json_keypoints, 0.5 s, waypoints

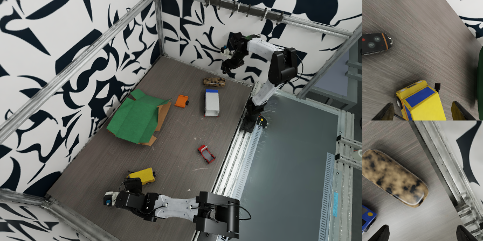R 231 -495 130, 23 -12 -97, -50 -87 -1, 74. L 406 356 98, 74 -18 -65, 33 -75 57, 67. Camera 127 384 944, 22 -45 -87, -90 -44 0
{"right": {"points": [203.9, -480.4, 245.9, 254.3, -454.2, 130.2, 207.7, -535.9, 129.6]}, "left": {"points": [317.5, 377.4, 176.6, 419.9, 323.2, 123.2, 391.6, 388.6, 73.2]}}

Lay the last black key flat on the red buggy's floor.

{"right": {"points": [204.0, -480.4, 245.9, 254.5, -454.0, 130.2, 207.5, -536.1, 129.6]}, "left": {"points": [361.9, 400.4, 192.0, 423.7, 345.7, 94.4, 415.9, 432.3, 80.7]}}
